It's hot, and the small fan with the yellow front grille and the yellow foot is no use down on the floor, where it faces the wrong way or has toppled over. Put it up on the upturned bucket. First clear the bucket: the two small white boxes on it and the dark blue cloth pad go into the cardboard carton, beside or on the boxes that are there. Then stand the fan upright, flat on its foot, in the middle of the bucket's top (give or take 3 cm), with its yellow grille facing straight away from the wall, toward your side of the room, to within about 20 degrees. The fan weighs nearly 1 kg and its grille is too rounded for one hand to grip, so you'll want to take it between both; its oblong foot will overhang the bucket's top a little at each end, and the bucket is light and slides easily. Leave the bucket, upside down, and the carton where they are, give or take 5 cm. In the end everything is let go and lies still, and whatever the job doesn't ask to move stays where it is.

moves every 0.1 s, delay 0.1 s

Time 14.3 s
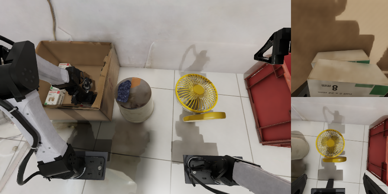C566 R577563306503588548600499496092 L415675320500600498600499493085

hold
L500490500
L500480500
L499470503
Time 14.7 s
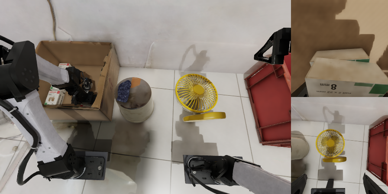C566 R577563306503588548600499496092 L416675318501600496600499493085

L497461511505500501500
L496448514507501501500
L497440513507501501500
L496430516508502501500
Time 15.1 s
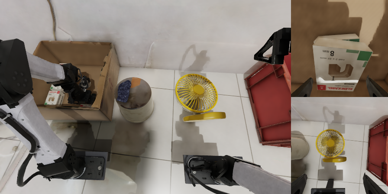C566 R577563306503588548600499496092 L416665316502600492600497493085

L495423520509503501500
L495420522510503502500
L495420521511503502500
L499421519511504501500
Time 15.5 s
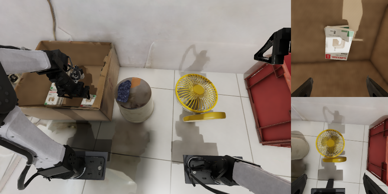C566 R577563306503588548600499496092 L416643316503600492600497494085

L502421517511504501500
L517428515511505501500
L533435513511505501500
L544454511510504501500
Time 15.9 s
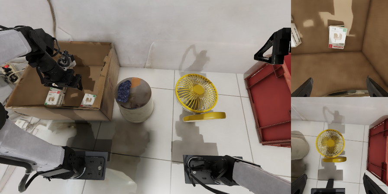C566 R577563306503588548600499496092 L418622318503600496600496492085

L547469510509502500500
L545478506507500500500
L531482505506499500500
L532483504506499500500
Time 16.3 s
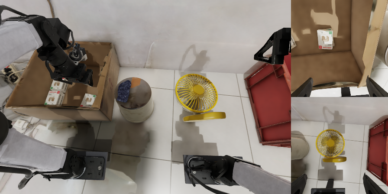C566 R577563306503588548600499496092 L433616319503600499599497487085

L536483504506499500500
L544484503506500500500
L532484504507499500500
L531484505506499500500
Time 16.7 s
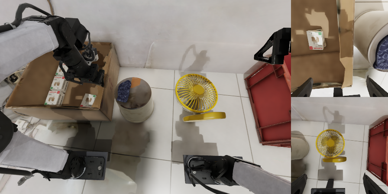C566 R577563306503588548600499496092 L444616318503600498599497486085

L535484504505499501500
L544484505505501501500
L532488505504500501500
L530495504502499502495
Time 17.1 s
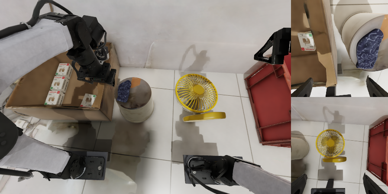C566 R577563306503588548600499496092 L456614317503600500599497484085

L530498503501499502495
L534498504
L529497504503500502500
L521495505503500501500
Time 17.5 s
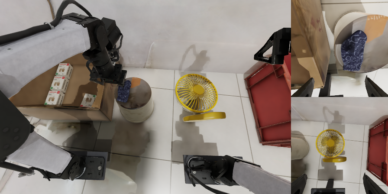C566 R577563306503588548600499496092 L466615317502600498599497484081

L515498505503500501500
L512501506503500502500
L511502505503501502500
L510502505503502502500
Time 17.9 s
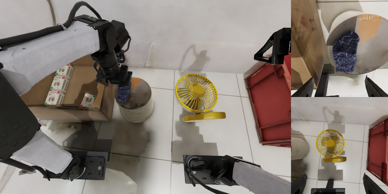C566 R577563306503588548600499496092 L470617316501600496599498485081

L509501506503502501500
L508502506503502501500
L509502506503502501500
L509501506504502501500
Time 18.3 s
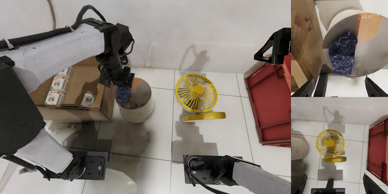C566 R577563306503588548600499496092 L471619316501600495599498485080

L507499505504502501500
L505497505504502501500
L503497504503502501500
L503497504503502501500
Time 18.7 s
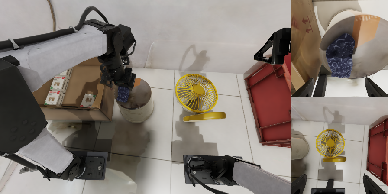C566 R577563306503588548600499496092 L472620316501600495599498485080

L503497504503502501500
L503497504503501501500
L502497504
L501497503
L501497503
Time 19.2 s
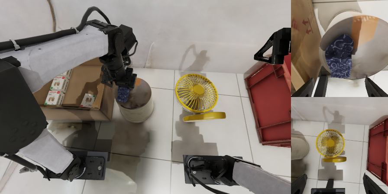C566 R577563306503588548600499496092 L473620317500600496599500483080

L501497502
L501498502
L501498501
hold
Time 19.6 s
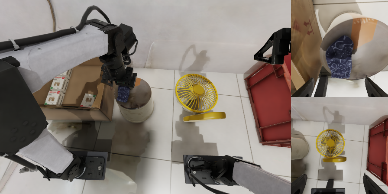C566 R577563306503588548600499496092 L473620317500600497599500484080

hold
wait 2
L500509502
L500517505500498500500
L499518502
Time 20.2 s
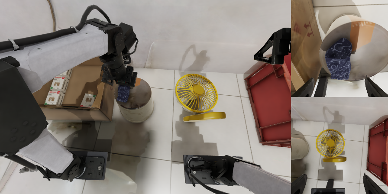C566 R577563306503588548600499496092 L474620319501600500599499484080

L495523496496498502500
L493524493496498502500
L492524492495499502500
L492523490495499503500
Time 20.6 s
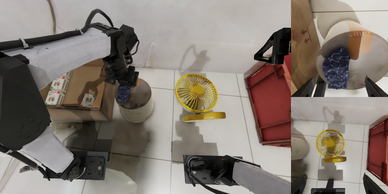C566 R577563306503588548600499496092 L475624321502600502599498485080

L492521490495499502500
L492521490495499502500
L492521490495499502500
L492520490496499502500
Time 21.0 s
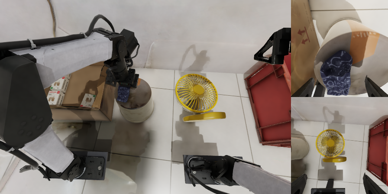C566 R577563306503588548600499496092 L475627321502600502599499485080

L493516491495499502493
L494513492495499502493
L494511493496499502460
L494509494496499502460
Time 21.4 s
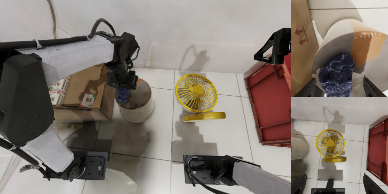C566 R577563306503588548600499496092 L475629321501600501599499485064

L494508494497500502475
L494508494497500502490
L494509493496499502494
L494510493496499501500
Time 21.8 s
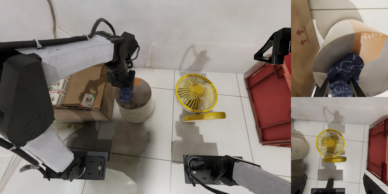C566 R577563306503588548600499496092 L474629321501600501599500485032

L495510493496499501500
L496510492496500501500
L496509492496500501500
L496509492496500501500
L497509492496500501500
L496509493496500501500
L496509493496500501500
L497508493497500501500
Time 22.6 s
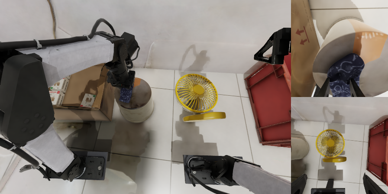C566 R577563306503588548600499496092 L474629321501600501599500485030

L497508493497500501500
L497508493497500501500
L497507493497500501500
L497507494497500501500
L497507493497500501500
L497507493497500501500
L497507494497500501500
L497507494497500501500
L497507494497500501500
L497507493497500501500
L499501495497500501505
L501495497497500501505
L504494497497500501529
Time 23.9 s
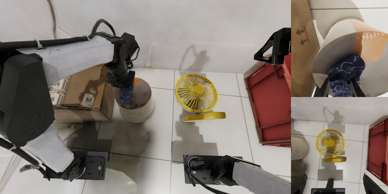C566 R577563306503588548600499496092 L474630320500600501599500485033

L506494498498500500527
L507496501501500499533
L508497502502500498521
L508500501501500499510
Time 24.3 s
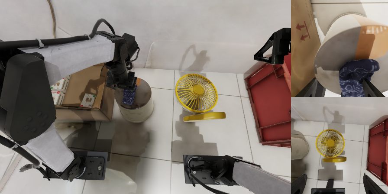C566 R577563306503588548600499496092 L473630319498600497599501486076

L507503500
L507504500
L506506500
L506509500
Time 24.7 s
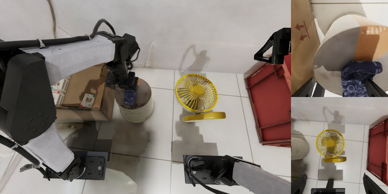C566 R577563306503588548600499496092 L474630319498600497599501487081

L505509499
L505509499
L505509500
L505508499
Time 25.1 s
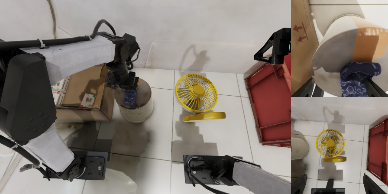C566 R577563306503588548600499496092 L474630319500600498599500487081

L504508499
L504508499
L504508499
L504508499
L504508499
L504508499
L504508499
L504508499
L504508499
L504508499
L504508499
L504508499
L502497499
L500486500
L501478500
L504471503
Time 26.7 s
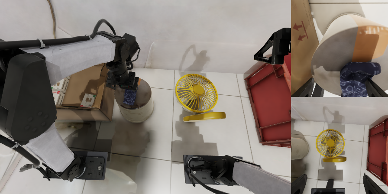C566 R577563306503588548600499496092 L474630318499600495599501487081

L511472507505501497500
L516474507507501497500
L517477504506501497500
L515477506507500497500
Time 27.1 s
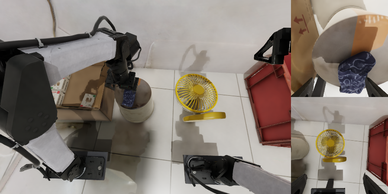C566 R577563306503588548600499496092 L474627316497600492599502486081

L514479507507500496500
L513480507507500496500
L515481505507500496500
L515482504507500496500
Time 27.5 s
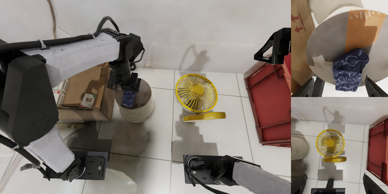C566 R577563306503588548600499496092 L477627315497600492599502486081

L514482504506500496500
L511482505506499497500
L509482506506499497500
L508482507506500497500
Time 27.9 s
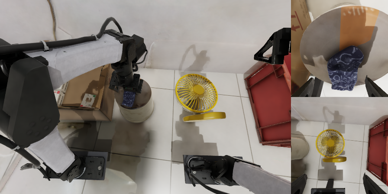C566 R577563306503588548600499496092 L478627314496600493599502486081

L507482508506500496500
L507482508506500496500
L507482508506500496500
L506484507505500497500
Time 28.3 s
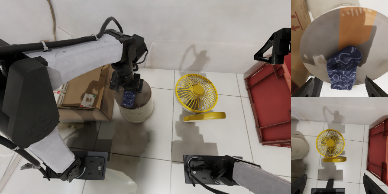C566 R577563306503588548600499496092 L479626314497600494599502486081

L504489504503500498500
L501496501
hold
hold
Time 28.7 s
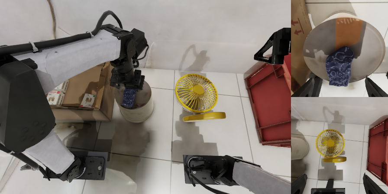C566 R577563306503588548600499496092 L481622316500600498599500486081

hold
L498507496500502500500
L497514492500503500500
L496514490499503501500
L494518488498503502500
L495519491498503501500
L494519491498503502500
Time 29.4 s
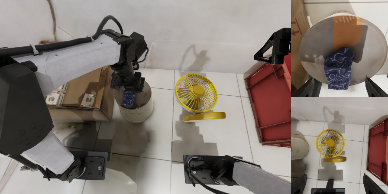C566 R577563306503588548600499496092 L481625315501600500599499486081

L494517492498503502500
L495516493498503502500
L495517493498503502500
L495518493497503502500
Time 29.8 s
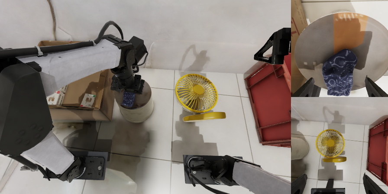C566 R577563306503588548600499496092 L481628314501600500599499485081

L495516492497503502500
L495514493497503502500
L496514494497502503500
L496513494497502502494
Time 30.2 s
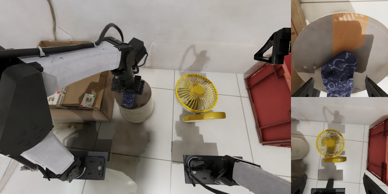C566 R577563306503588548600499496092 L481629314502600501599499485081

L496513494497502502494
L495513494496502503500
L495513493496502503500
L495513494496502503500
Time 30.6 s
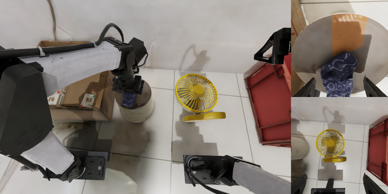C566 R577563306503588548600499496092 L481629315502600501599498484076

L495512494496502503500
L496511495497501502460
L497507497498501501460
L498503499499500501475
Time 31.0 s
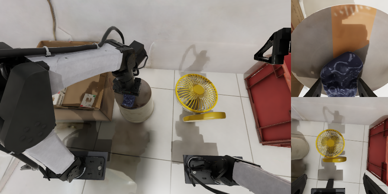C566 R577563306503588548600499496092 L480632313500600498599500483054

L499502499499500501477
L499502499500500500477
L499502499500500500477
L499502499
L499501499
L499502499
L499501499
hold
hold
hold
L499501499
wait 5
L499491499
L499482499
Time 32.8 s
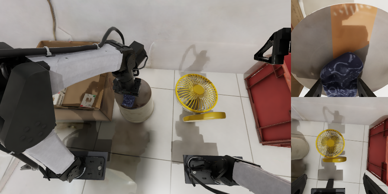C566 R577563306503588548600499496092 L480632313500600498598500482053

L499467502502499500490
L500453506504499499490
L505443515509498497490
L498439523512498496490
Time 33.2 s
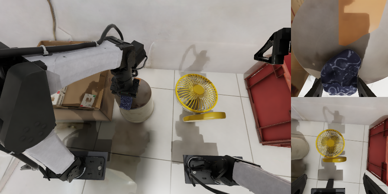C566 R577563306503588548600499496092 L477628310495600492598503482053

L490440526513497496490
L483443527513498496490
L486455523511498496490
R502507499499503502494 L480463524511499497490
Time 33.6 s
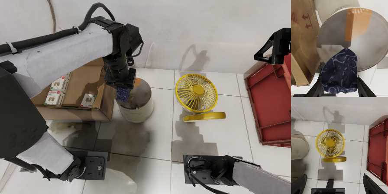C566 R577563306503588548600499496092 L474616314496600496599503484053

R504514499498506504494 L474469526510499497490
R504520498496509506500 L465470530510499498490
R503514497498508505500 L474470525510500498490
R504515497498510506493 L474472525510501498490
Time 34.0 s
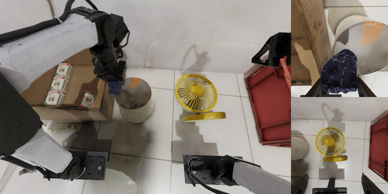C566 R578567306503589545600501492087 L466613320497600499599503487053

R505520497498511507493 L471474526510501498490
R505525495497513508500 L464475530511500498490
R503517496498510507500 L473476524510500498490
R502517496498511507492 L474477526510501498490
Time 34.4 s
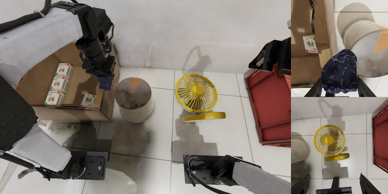C566 R580574305502591540598506482080 L455612325497600501599503488053

R504519497498512508492 L472477529509501499490
R504526495497514509500 L465478534508500499490
R503518496498511507500 L474482527507500499490
R502518496498511508493 L473487523504501499490
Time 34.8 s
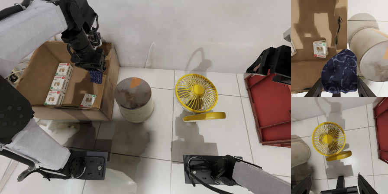C566 R582581304501593537595510471073 L446610332498600505599503489053

R503520496498513508493 L470486524503501499490
R504526495497514509500 L463485529503501499490
R502519496497511507500 L473486524504501499490
R502519496497511507500 L474487523504501498490
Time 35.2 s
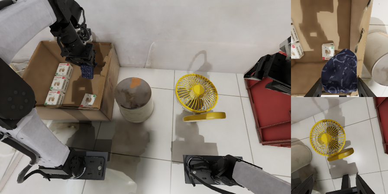C566 R583588303499594533590515459067 L435610338497600504599503490053

R503523497497512508500 L472488524504501498490
R504529496496515510500 L464490528503500498490
R502522497497511508500 L473490522503500498490
R502523497496512508500 L479501519504501498490
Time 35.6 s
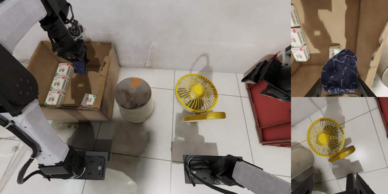C566 R585594302498595531584519449067 L425611344497600502599503490053

R503526497496512509500 L483510519504501498490
R504532496494514510500 L479518520503500498490
R504534495494515511500 L483526515
R503533495495515511500 L490529511502499498490
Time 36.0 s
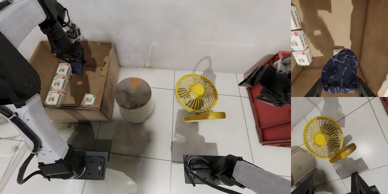C566 R587602302495596527576522439067 L419619348498600501599502490053

R503532494495516510500 L497531505
R500523496496512508500 L499522501
R501523496496512508500 L499524500499498498490
R502525496496513509500 L499527503
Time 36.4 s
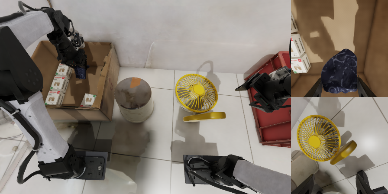C566 R588610300491597524565524428067 L418630349498600501599502490053

R503531494495514510500 L498535503500498498490
R500524494496511508500 L499526500499498498490
R500523494496511508500 L499525500499498498490
R501525495496512509500 L498526504501497498490
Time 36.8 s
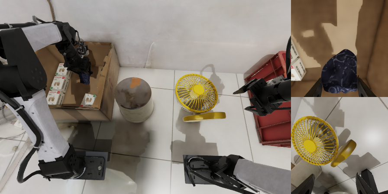C566 R589617299488597522555525420067 L418642348498600499599501490053

R502531494495514510500 L498534504500497498490
R499524494495511509500 L499526501499497498490
R499524493496512509500 L499526501500497498490
R501527494496514509500 L498527504501497498490
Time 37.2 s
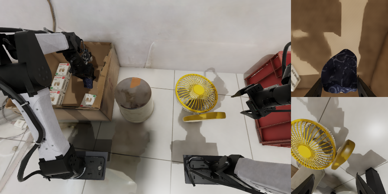C566 R591625299484597520544525414067 L418653348499600497599501489053

R501531492495515510500 L498530504501496498490
R500536491493517511500 L499530501499496498490
R500535491494517511500 L499522502500496498490
R499531491494516511500 L498512505502496498490
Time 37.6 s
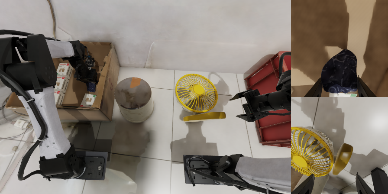C566 R593634297480596518529524407067 L418665348499600496599501490053

R498526491495514510500 L498509506502496498490
R498522494496512508500 L498509505502497498490
R497520494497511508500 L498510505502497498490
R497517494497509507500 L498507505502497499490
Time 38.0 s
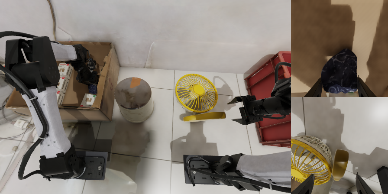C566 R594642296475595517515521403067 L418670348499600496599501490053

R496511494498507505500 L498505505502497499490
R496507495498504504500 L498505505502497499490
R496504496499503503500 L498505505501497499490
R497504497499502503500 L498506504501497498490
